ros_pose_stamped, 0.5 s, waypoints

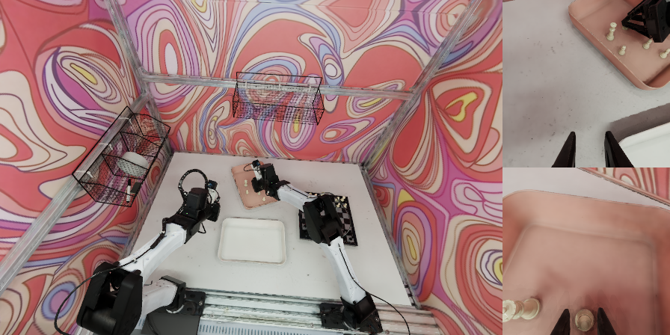R 554 57 31, 64 43 -64, 56 -83 -1, 22. L 336 218 134, 73 -19 -66, -25 -97 0, 22. Camera -93 53 882, 65 3 -76, 7 -100 3
right_pose: {position: {x: 0.5541, y: 0.0567, z: 0.0306}, orientation: {x: -0.866, y: -0.262, z: -0.408, w: 0.126}}
right_gripper: {position: 0.0215}
left_pose: {position: {x: 0.3360, y: 0.2182, z: 0.1336}, orientation: {x: 0.904, y: -0.113, z: 0.409, w: 0.053}}
left_gripper: {position: 0.0223}

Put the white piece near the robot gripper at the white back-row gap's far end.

right_pose: {position: {x: 0.5535, y: 0.0566, z: 0.0284}, orientation: {x: -0.866, y: -0.263, z: -0.406, w: 0.127}}
right_gripper: {position: 0.0167}
left_pose: {position: {x: 0.3359, y: 0.2180, z: 0.1336}, orientation: {x: 0.904, y: -0.114, z: 0.410, w: 0.054}}
left_gripper: {position: 0.0227}
